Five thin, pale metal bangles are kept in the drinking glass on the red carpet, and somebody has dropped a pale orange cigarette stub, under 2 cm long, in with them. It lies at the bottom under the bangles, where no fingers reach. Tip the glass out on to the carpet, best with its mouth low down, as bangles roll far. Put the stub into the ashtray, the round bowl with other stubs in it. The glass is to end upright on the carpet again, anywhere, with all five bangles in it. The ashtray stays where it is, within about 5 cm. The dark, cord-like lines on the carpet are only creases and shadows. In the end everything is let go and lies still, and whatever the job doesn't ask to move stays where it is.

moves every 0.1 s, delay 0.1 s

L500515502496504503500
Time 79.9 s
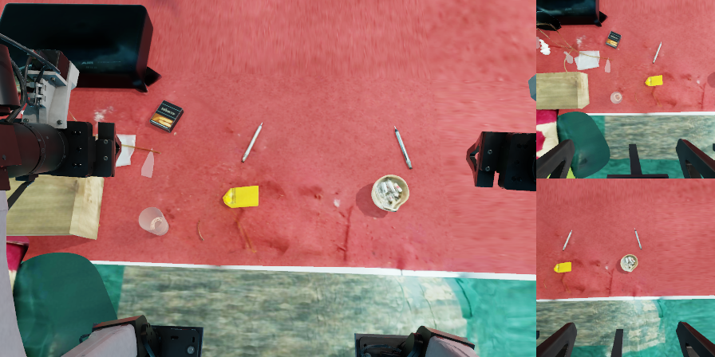C569 R586623305502586550600501493092 L438626310503589546600499495092

L500530503491508506500
L499535504490509508500
L500538507489511510500
L498539509489512512500
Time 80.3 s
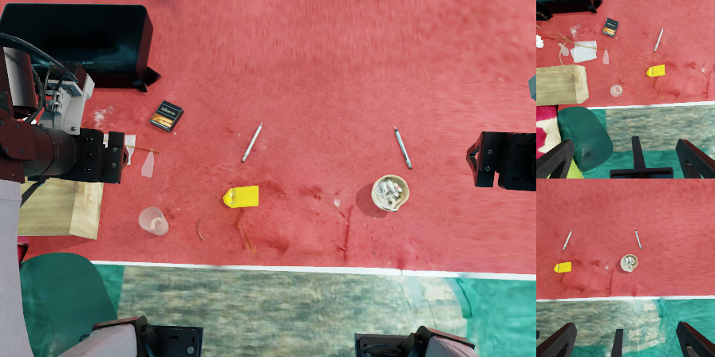C569 R586623305502586550600501493092 L439634310503593537599501490092

L497535508491511511500
L496538508490512511500
L497539508490513512500
L498536507490512511500
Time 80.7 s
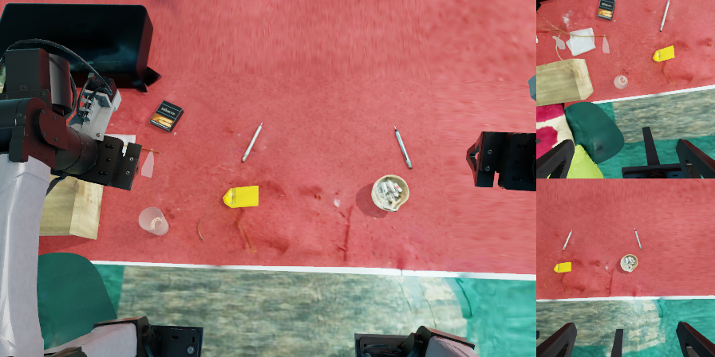C569 R586623305502586550600501493092 L439646311498597526597507479092

L497538507489512512500
L496540507489513512500
L496536506490512511500
L496539505488512512500
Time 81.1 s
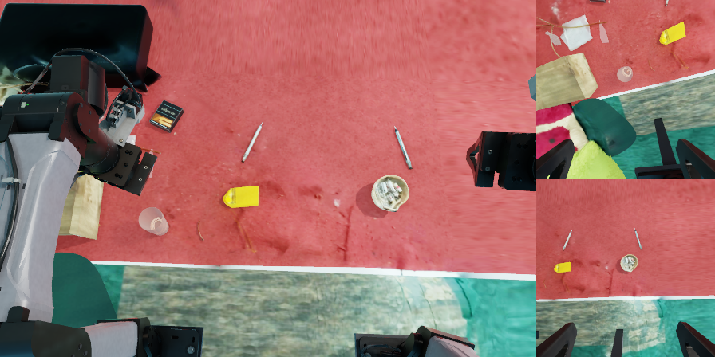C569 R586623305502586550600501493092 L439660313491599513593513465092

L496540506488513512500
L497537504489512511500
L496539503488513512500
L496540503487513512500
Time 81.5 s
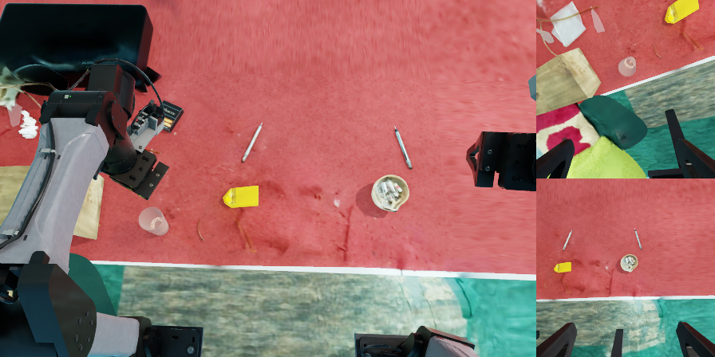C569 R586623305502586550600501493092 L439671315485599505588516455092

L496537502488512512500
L496540501486512512500
L495540501486513513500
L496536501487512512500
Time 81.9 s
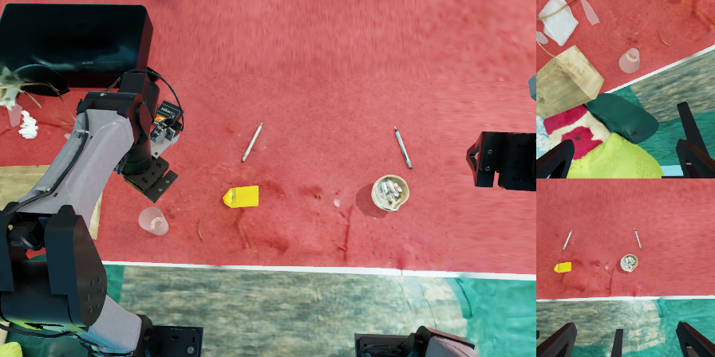C569 R586623305502586550600501493092 L439684317475597495580518442092

L495538500486513512500
L495539499485514512500
L495535498486513512500
L495536499485513512500
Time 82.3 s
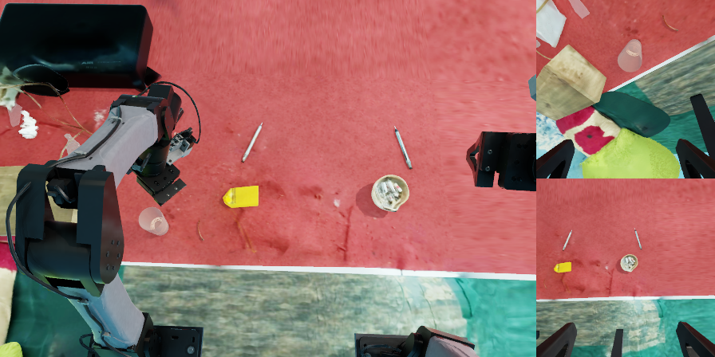C569 R586623305502586550600501493092 L439696318466593487572517433092

L495536502486514513500
L495531503487513512500
L495532504487513512500
L495532505486514512500
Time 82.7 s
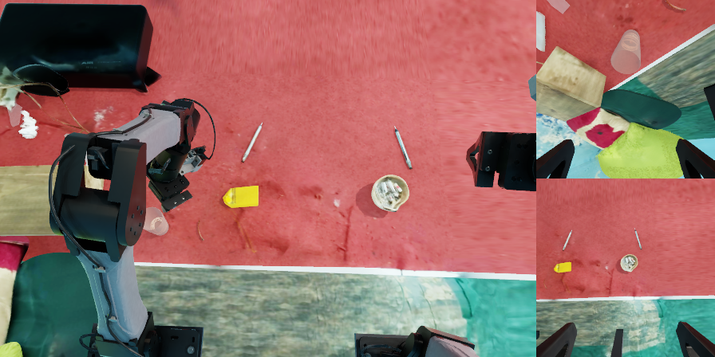C569 R586623305502586550600501493092 L439709318457588479563513424092

L495529505487513512500
L495532502485514513500
L494533500484515513500
L494529500485513512500
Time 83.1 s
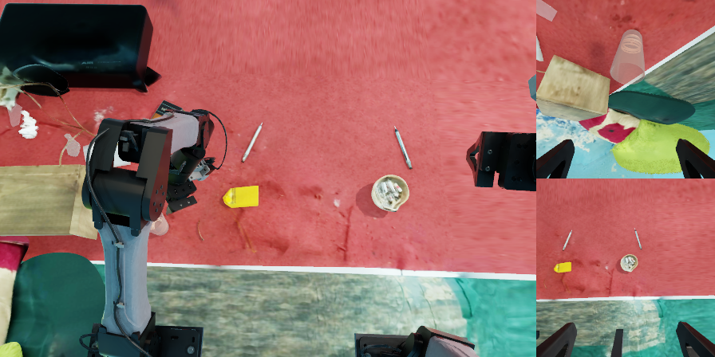C569 R586623305502586550600501493092 L439723322446580476552510415092

L492531497484513512500
L490531496484513512500
L490529495485512512500
L489526491487510510500
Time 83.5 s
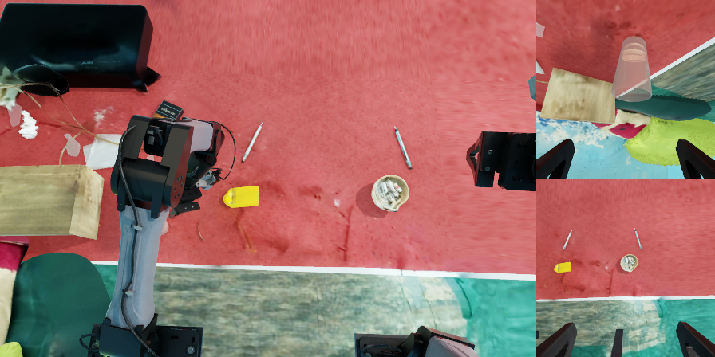C569 R586623305502586550600501493092 L438735323438574474544505410092

L488520491490507507500
L489516493492505506500
L489513494494504505500
L490512493494504505500
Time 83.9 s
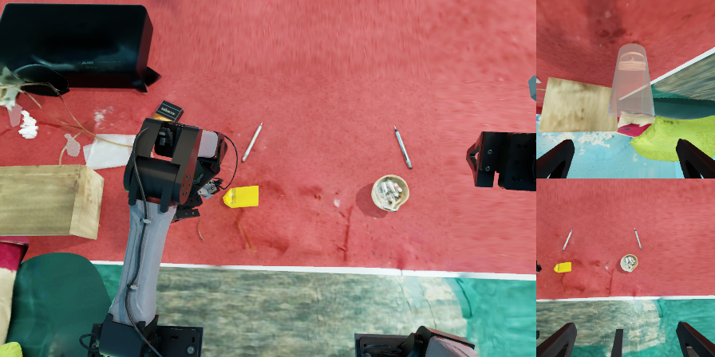C569 R586623305502586550600501493092 L437743322435571474540504409092

L490509491493504504500
L490508490492503504500
L489508490492503504500
L488508490492503505500
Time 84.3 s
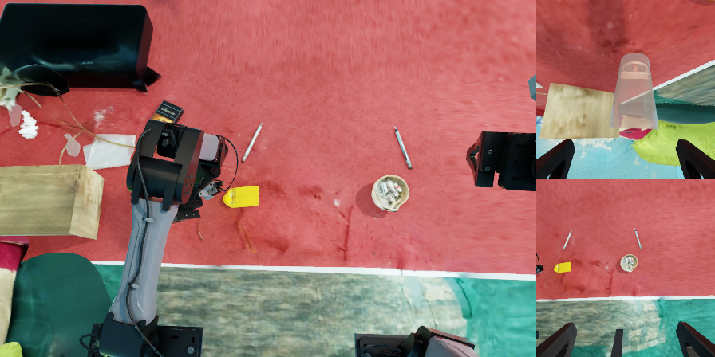C569 R586623305502586550600501493092 L437746323435571475539504408092

L488507489493502505500
L488505490493502505500
L489502490493502504500
L490500490493502504500
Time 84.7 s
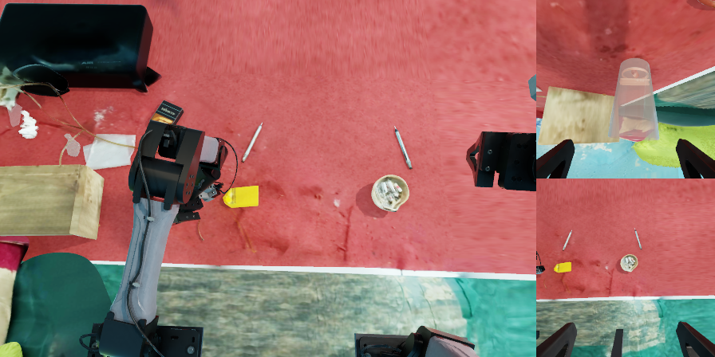C569 R586623305502586550600501493092 L437748322434571475539504408092

L490499490492502504500
L490498489492502505500
L490498489492502505500
L490498488492502505500
L490498488492502505500
L490498488492502505500
L490498488492502505500
L490498488492502504500
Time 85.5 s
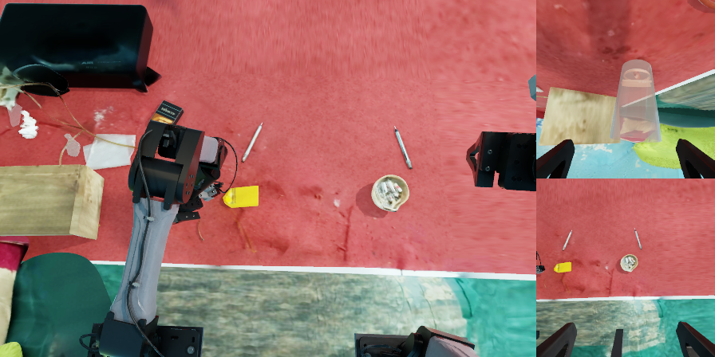C569 R586623305502586550600501493092 L436748323434571476539505408092

L491498489492502504500
L493496490493501503500
L495495492494501503500
L496495492494501502500
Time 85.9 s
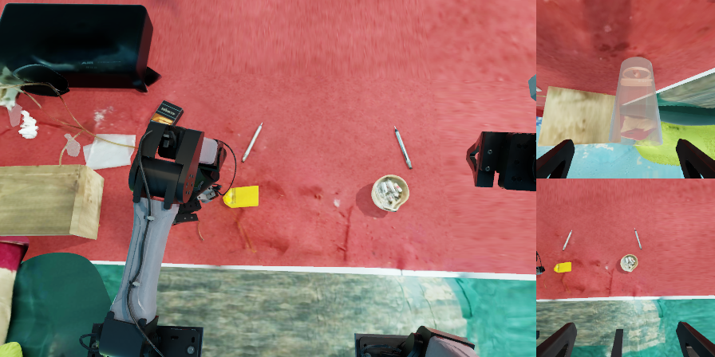C569 R586623305502586550600501493092 L435749322433570475538504407092

L496495492494501502500
L496495491494501502500
L496495491494500502500
L496495491494500502500
L496495491494500502500
L496495491494500502500
L496495491494500502500
L496496491494500502500
L497497493495500502500
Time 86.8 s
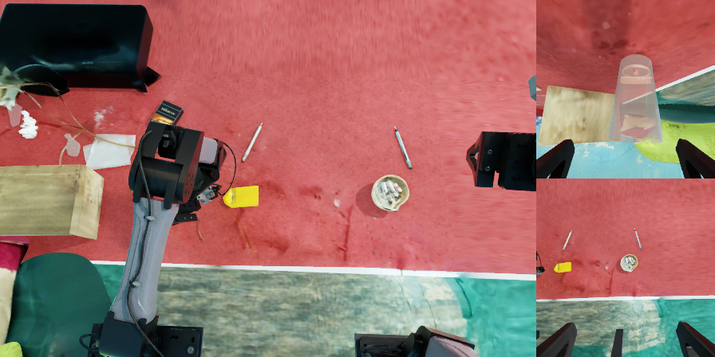C569 R586623305502586550600501493092 L435748321432569474538502407092

L498498495497501501500
L499498497
L499498497
L500498497
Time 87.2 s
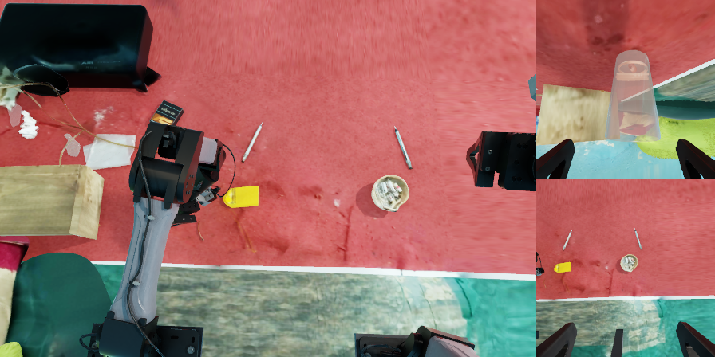C569 R586623305502586550600501493092 L434748321431568473537501407092

L494504491
L489510485
L483516484
L480521489
L480524495503501499500
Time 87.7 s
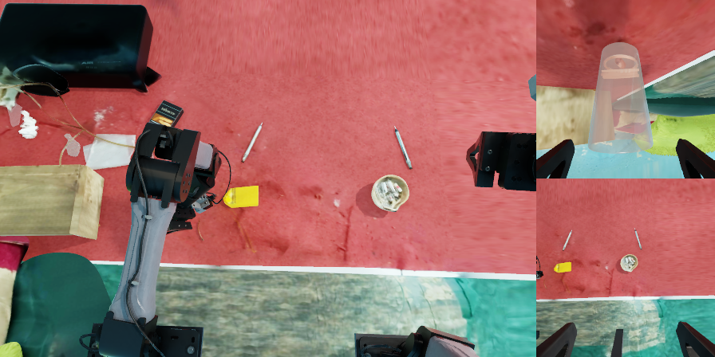C569 R586623305502586550600501493092 L431750316431566470538497408092

L480526495503501499500
L487519498503502499500
L494512501503502500500
L500506504503502500460
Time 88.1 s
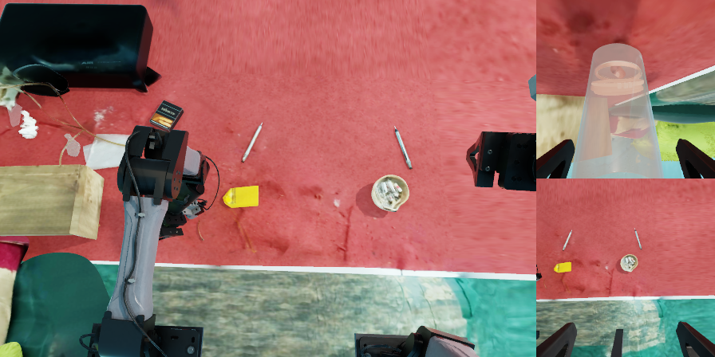C569 R586623305502586550600501493092 L424756313432566469539497408092

L501504504503502500460
L502504503503502499468
L502504503503501499477
L502505503503501499477
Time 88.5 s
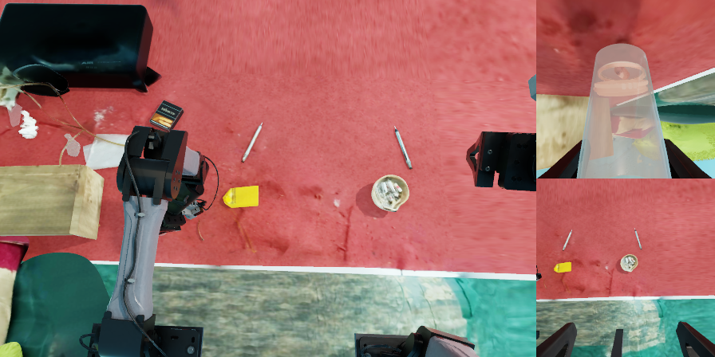C569 R586623305502586550600501493092 L424756313431566470538497408063

L502504503503501499477
L503492503503501499490
L504480503503501499490
L517474505503504495490
L532468512505506489490
L537468521507507487490
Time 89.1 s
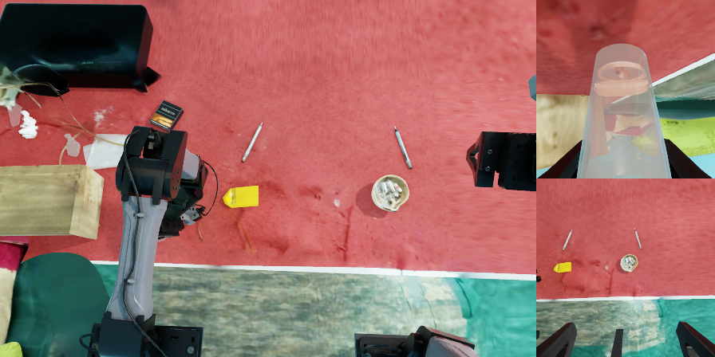C569 R586623305502586550600501493092 L425753309432566468537493407064

L546471525508508484490
L549477522507509482490
L548481515505508482490
L551483514504509481490
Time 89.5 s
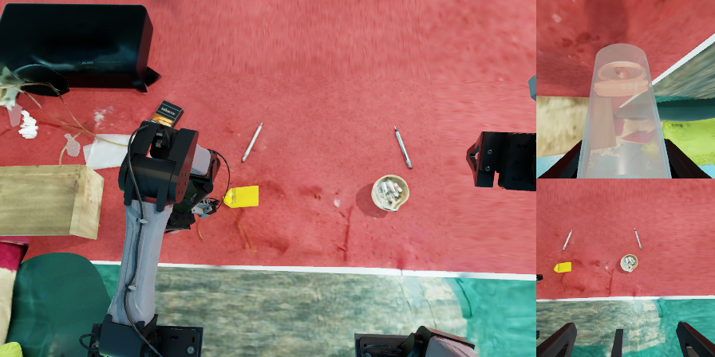C569 R586623305502586550600501493092 L435748313437574475529492405064

L554484515504509480490
L553485516505509480490
L555487516505509479490
L557489516505509478490
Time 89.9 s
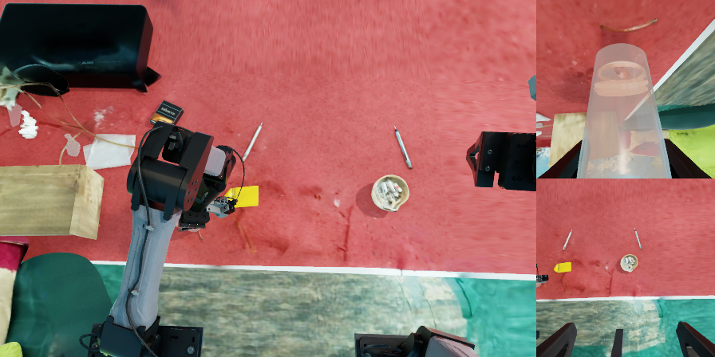C569 R586623305502586550600501493092 L449746315448583480518488402064

L556490515505509479490
L558492516505510478490
L561493517505510477490
L560493519506509477490
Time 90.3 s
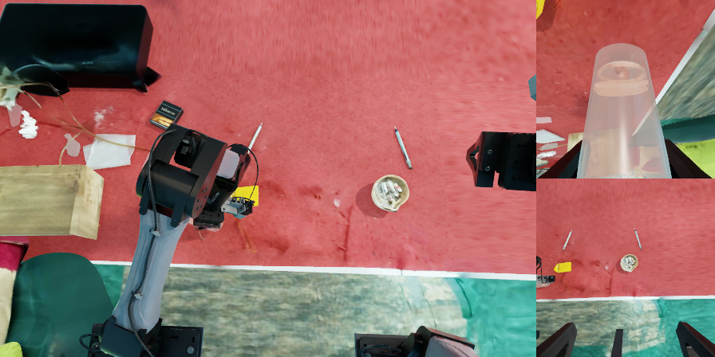C569 R586623305502586550600501493092 L461747315458589483507485401064

L563494522507509476490
L567495525507510474490
L566495526508510475490
L568496524507510474490
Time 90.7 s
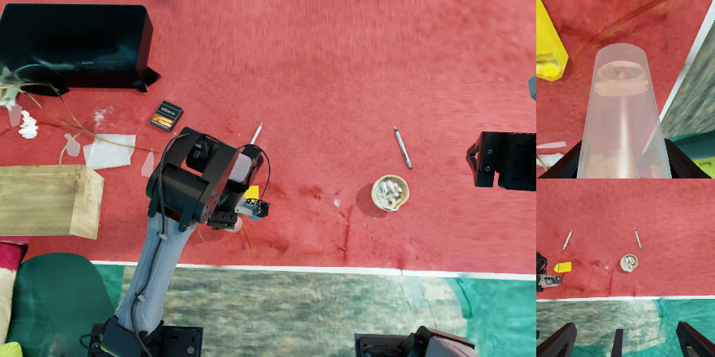C569 R586623305502586550600501493092 L473749317471595487497485401064

L569498521506510474490
L567499519505510475490
L568502517505510474490
L569506514504511474490
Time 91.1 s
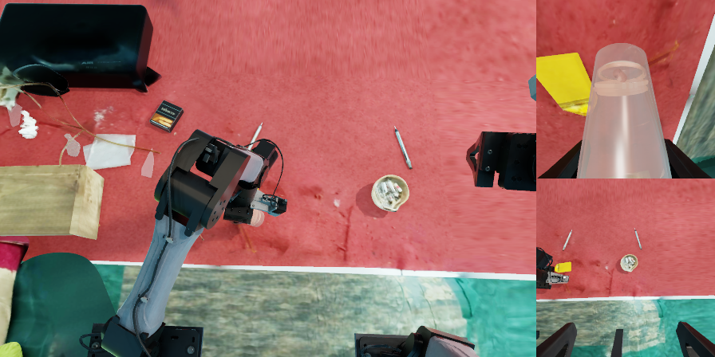C569 R586623305502586550600501493092 L485749321483598491487489401064

L565508511502511475490
L565510509502511474490
L564509509502510474490
L562507510502509474490
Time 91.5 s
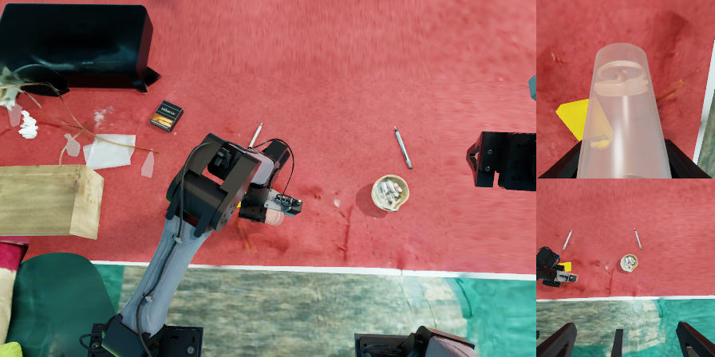C569 R586623305502586550600501493092 L497753322497600492478491403064

L553503510503508478490
L549502508501506475490
L545502507500504473490
L543503507499503472490
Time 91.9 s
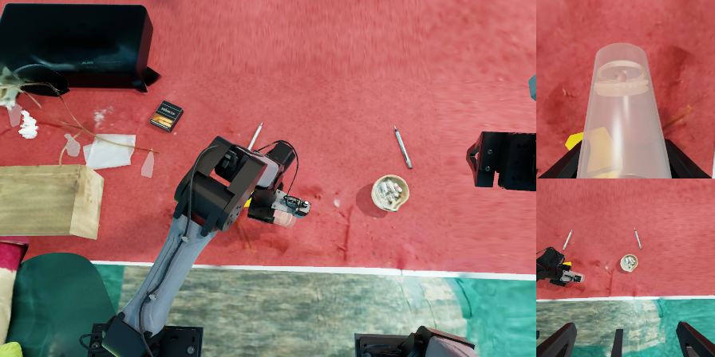C569 R586623305502586550600501493092 L505758322508599490472493404064

L539500507500503476490
L536497510501502477490
L534495513501501477490
L534495514501501477490
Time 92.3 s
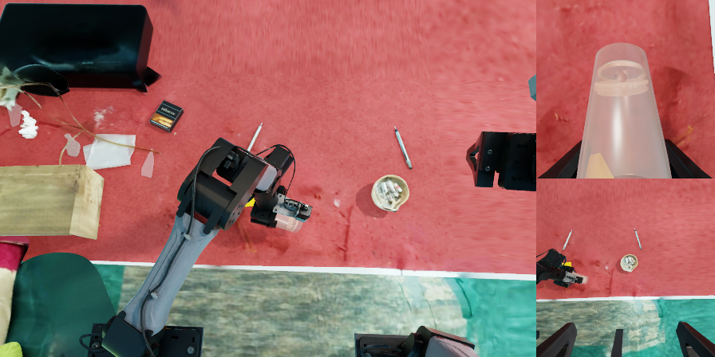C569 R586623305502586550600501493092 L508761320519597486470492405064

L533496513501501477490
L533496511501501477490
L532494510501501477490
L531491511502502480490
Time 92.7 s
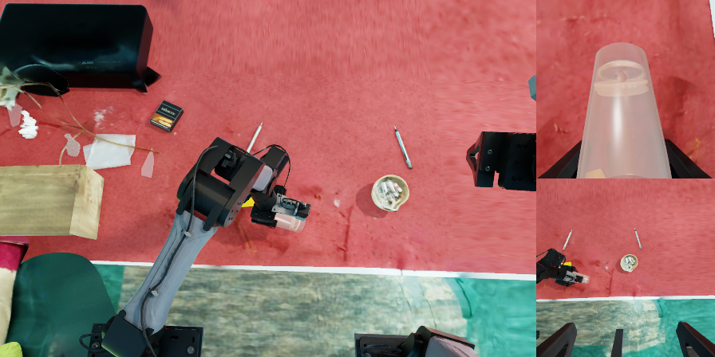C569 R586623305502586550600501493092 L510765320528594483471491405064

L530488513503502482490
L529486513504502483490
L528486513504502484490
L527487512504502485490
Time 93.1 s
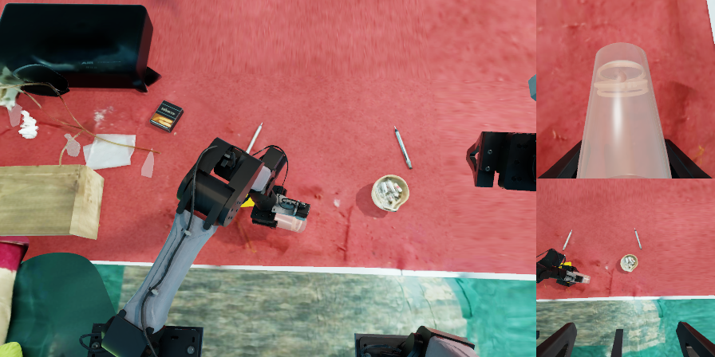C569 R586623305502586550600501493092 L511765320531594483471492405064

L526487511503502485490
L526487511503501486490
L526487511503501486490
L526487511503501486490
L525487511503501486490
L525487511503501486490
L524488511503501487490
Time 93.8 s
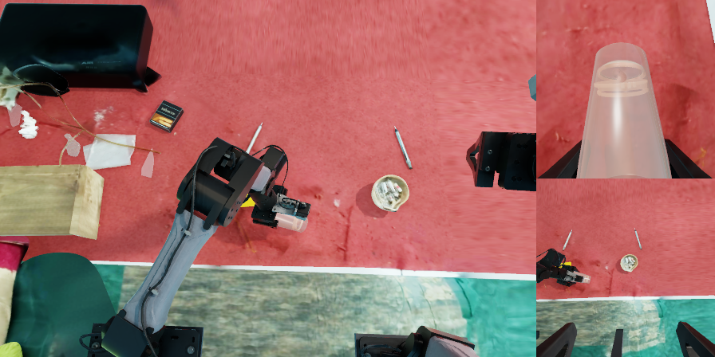C569 R586623305502586550600501493092 L512765320532593483470493405064

L522488510503501487490
L522488510503501488490
L521488509503501488490
L520489508502501488490
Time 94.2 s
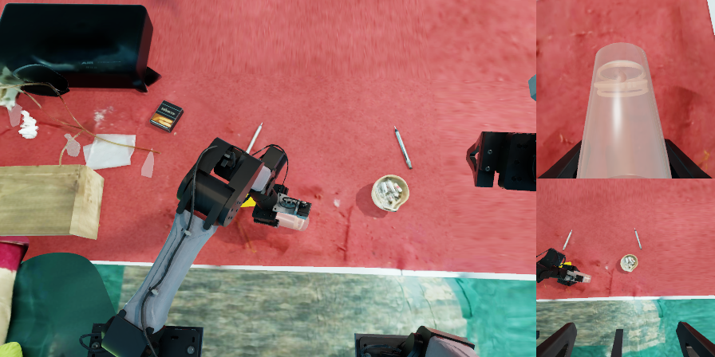C569 R586623305502586550600501493092 L512765321533593484470494405064

L520489508502501489490
L520489508502501489490
L520489508502501489490
L520489508502501489490
L520489508502501489490
L520489508502501489490
L518489507502501490490
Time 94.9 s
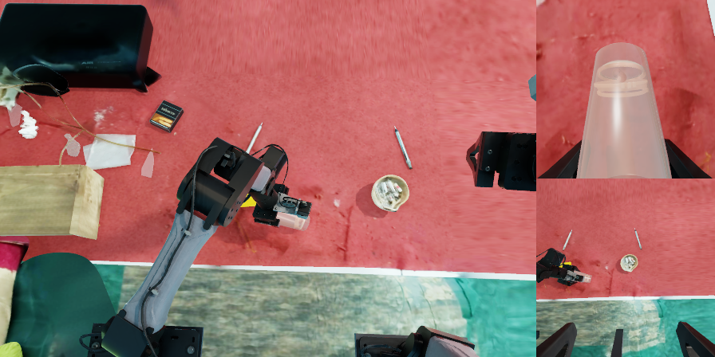C569 R586623305502586550600501493092 L513764321535592484470495405064

L514491506501501492490
L510492504501501494490
L508493503501501496490
L506494502501501497490
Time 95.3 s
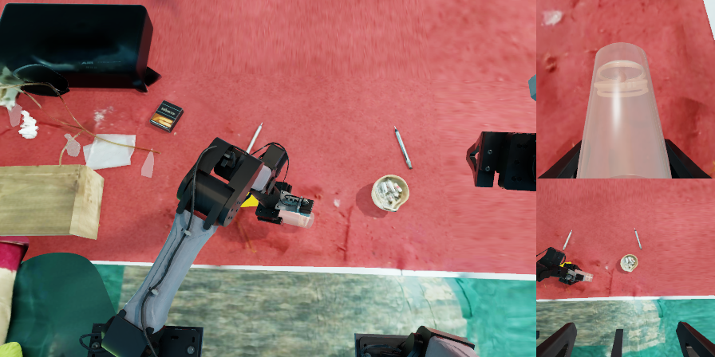C569 R586623305502586550600501493092 L516763322540590485469497405064

L506494502501501497490
L505494502501501497490
L502500503498501489490
L498505504495501482490
L498507503493500476490
L498508500492500474490
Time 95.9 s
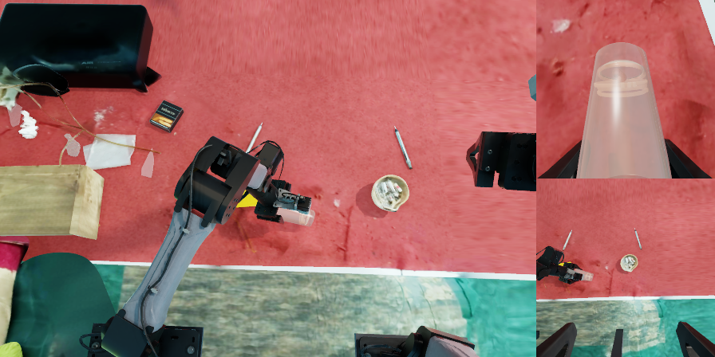C569 R586623305502586550600501493092 L516764324548586483470498405064

L507503494492502473490
L517496492493503472490
L527492491494503473490
L532489489494503475490
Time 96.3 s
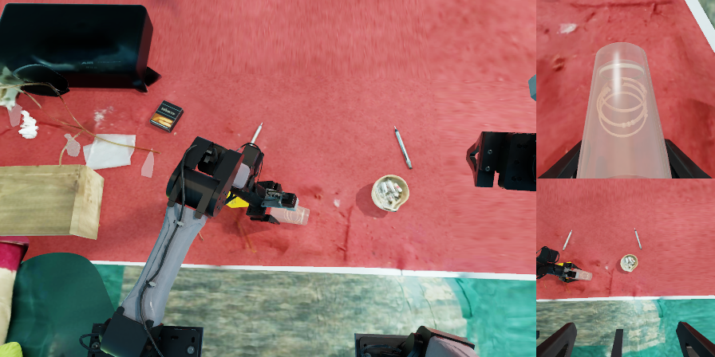C569 R586623305502586550600501493092 L515768324565573478471497404064

L536489488494502477490
L539488486493501479490
L544488483493501481490
L546488481493501481490
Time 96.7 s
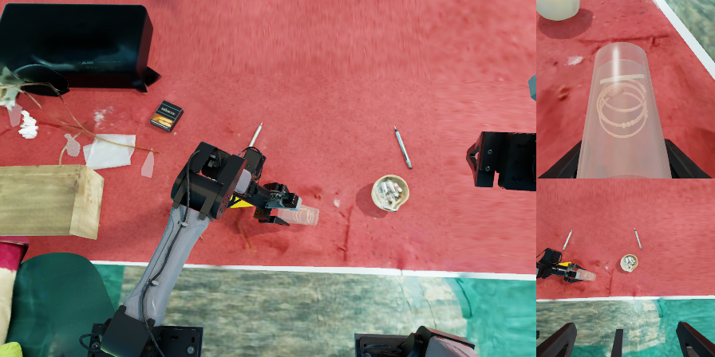C569 R586623305502586550600501493092 L524767321578558475470499405064

L546488483493501482490
L543488485493501482490
L531488491494500485490
L528486493495500485490
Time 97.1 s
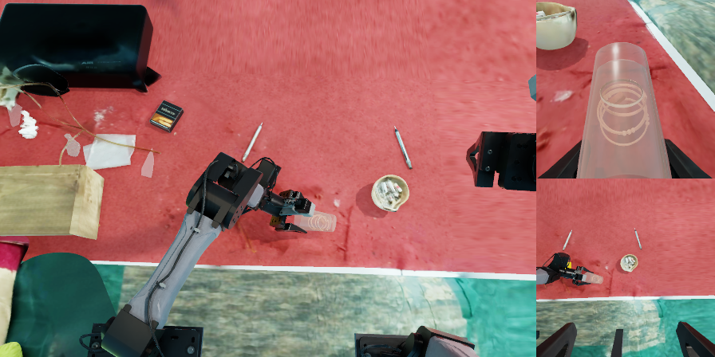C569 R586623305502586550600501493092 L535767317584546473470498405064

L526486493495501485490
L525487492496502485490
L524485491496502484490
L521484491496503484490
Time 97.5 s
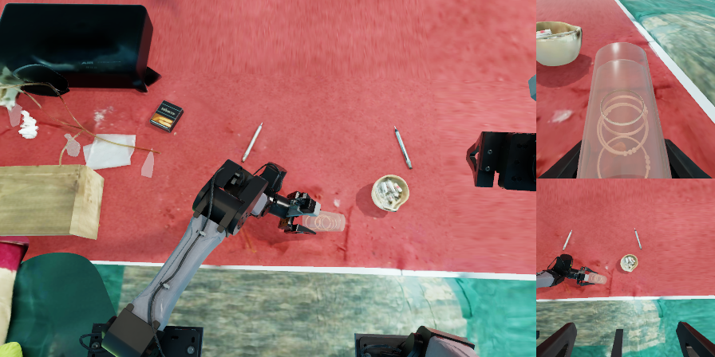C569 R586623305502586550600501493092 L540766316588538473472497404064

L519483493496503484490
L516483494497503486490
L515480494497503484490
L516478492497503483490
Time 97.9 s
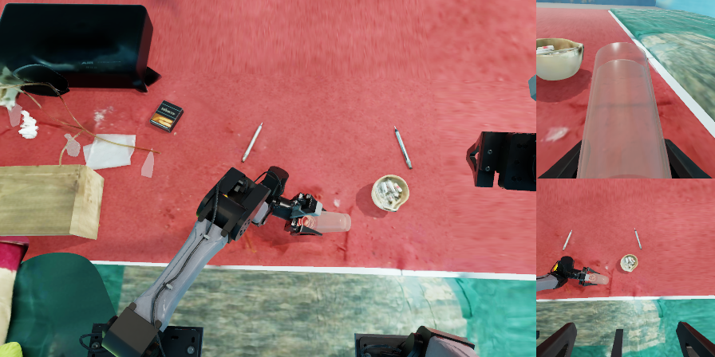C569 R586623305502586550600501493092 L544765315592526472472496404064

L513481493499503486490
L509483492500503490490
L507484495501503493490
L507486497503502494490
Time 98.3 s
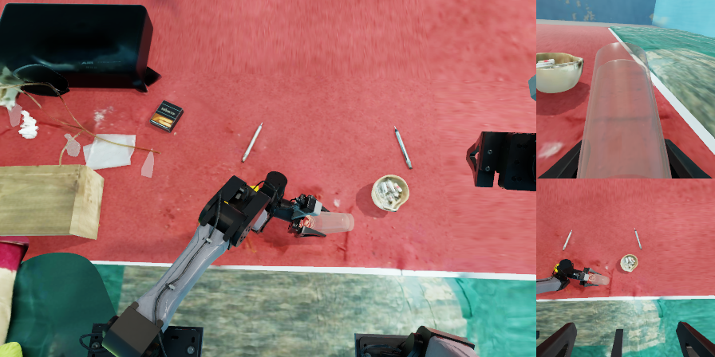C569 R586623305502586550600501493092 L546763314594516471471494404064

L506490497503502495490
L505492496503502496490
L505494495503502497490
L504495495503502497490
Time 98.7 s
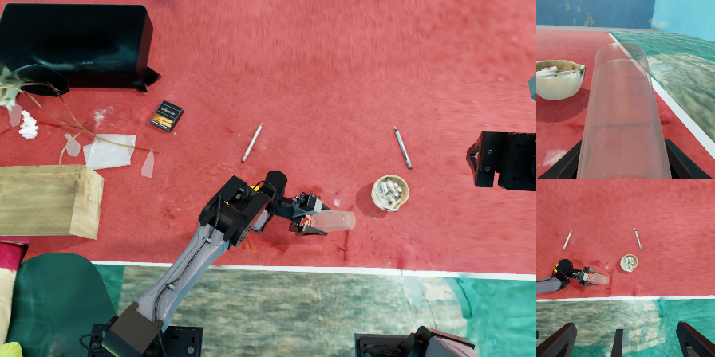C569 R586623305502586550600501493092 L546761315594514470471495405064

L504495495503501497490
L504495495503501497490
L504495495503501498490
L504496495502501498490
L504496495502501498490
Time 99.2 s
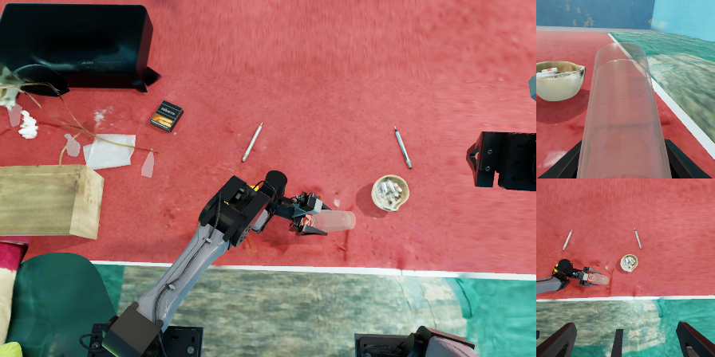C569 R586623305502586550600501493092 L546761315595514470471496404064

L504496495502501498490
L504496495502501498490
L504496495502501498490
L504497495502501498490
L502498496
L500500498
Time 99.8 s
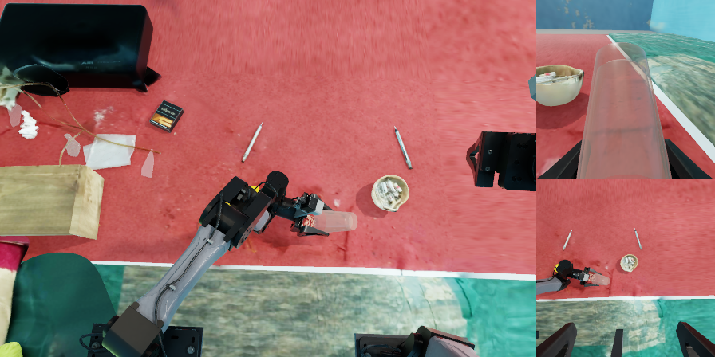C569 R586623305502586550600501493092 L548760314594513470470497405064

hold
L499501499
L499501499
L498502499
L498502499
L498502499
L503494497502500508490
L507487496505500516490
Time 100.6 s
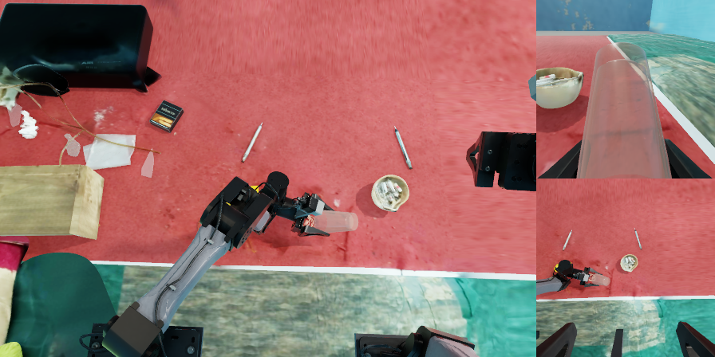C569 R586623305502586550600501493092 L547760313594513469469498405064

L511477499508500522490
L520461514515500523490
L512459521517500524490
L496469516515499527490
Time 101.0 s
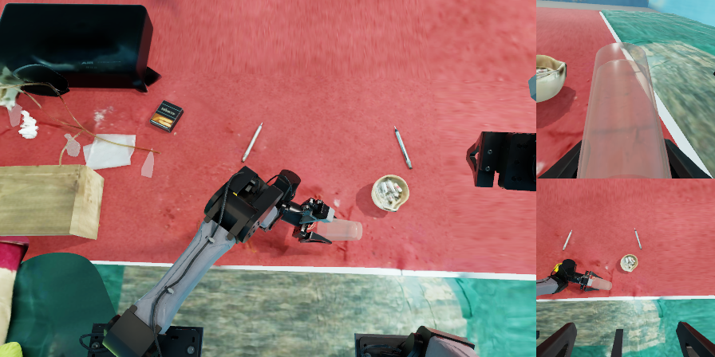C569 R586623305502586550600501493092 L551753311589534469468497405064

L478487507511499530490
L466499499509499532490
L462502496508500532490
L462497497509501532490
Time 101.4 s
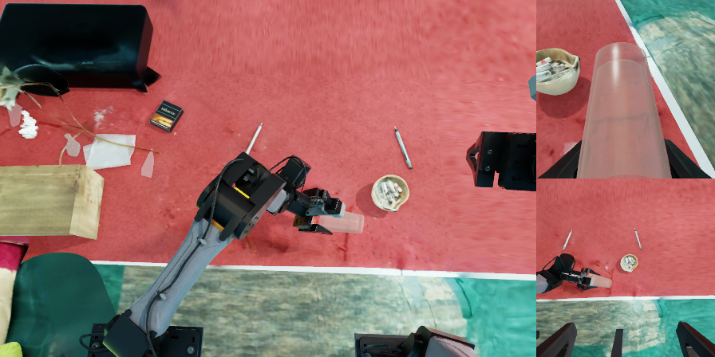C569 R586623305502586550600501493092 L546750312579556475471498404064

L465490500510502531490
L467486502511502530490
L466485501511502530490
L463487499510502530490
